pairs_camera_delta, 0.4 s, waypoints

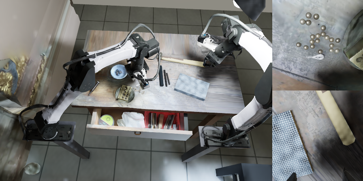R 344 -142 917, -24 27 93, 66 -67 36, 50. L 2 -69 967, -3 46 89, -91 35 -21, 35. Camera 886, 1 -45 -89

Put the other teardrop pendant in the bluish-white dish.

R: position x=+0 y=+0 z=+0 grip=+1 | L: position x=+7 y=+6 z=-3 rotation rx=-0.1 ry=+1.3 rz=+2.7 grip=+1
